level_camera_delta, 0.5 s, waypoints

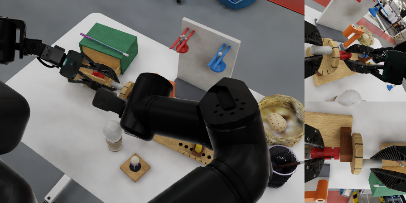R -12 867 614, 5 74 67, 36 -64 68, 19. L -112 839 670, 88 45 -17, -40 50 -77, 19. Camera 967, 0 81 59, 100 0 0

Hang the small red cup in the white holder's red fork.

R500500500500501500481 L510508518500500500481
